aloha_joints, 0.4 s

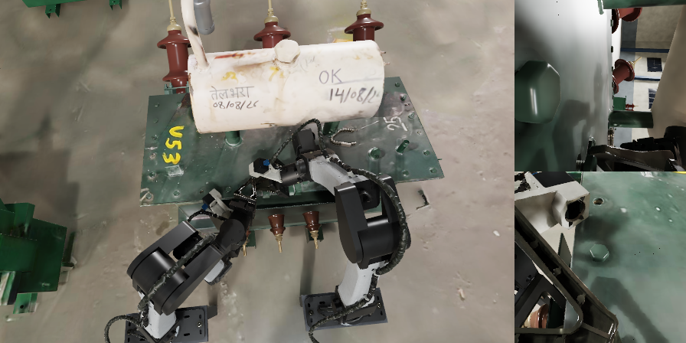R joints 9 114 64 -28 -60 -71, 341 -32 17, -2 87 -49, 100 -2 -6, 16. L joints -46 116 24 81 -22 -94, 331 -20 18, 90 -39 -19, 17 -8 98, 76. Camera 58 -22 803, 38 -2 -92, -10 -100 -1
[-0.802, 2.027, 0.410, 1.412, -0.384, -1.644, 0.82, 0.150, 1.984, 1.123, -0.484, -1.047, -1.238, 0.17]

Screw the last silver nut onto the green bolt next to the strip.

[-0.802, 2.024, 0.414, 1.456, -0.383, -1.646, 0.81, 0.145, 2.028, 1.121, -0.511, -1.051, -1.248, 0.00]
